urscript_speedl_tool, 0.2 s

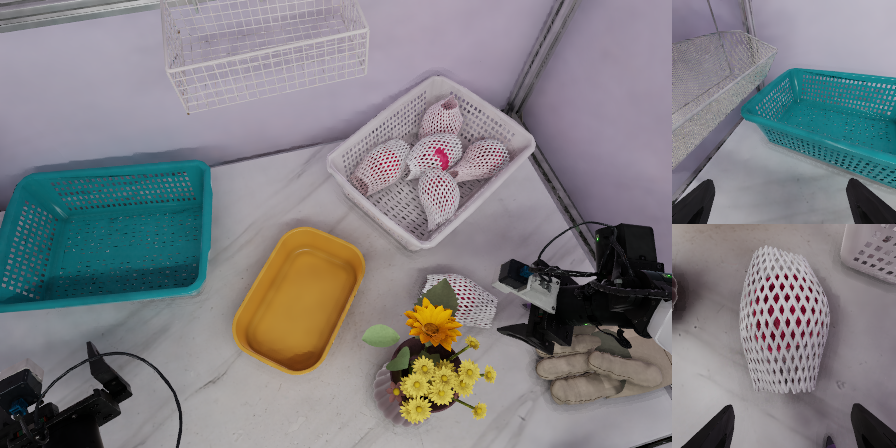R 289 683 216, -53 82 23, 36 -3 93, 83. L -369 592 99, -55 20 81, 83 8 55, 96. Camera 759, 0 88 48, 100 0 0

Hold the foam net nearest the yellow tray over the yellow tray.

speedl(in_tool([0.000, 0.004, 0.005, -0.02, 0.02, 0.00]), a=5) # right
rq_move(33) # right
speedl(in_tool([0.000, 0.000, 0.000, 0.00, 0.00, 0.00]), a=5) # left
rq_move(0) # left
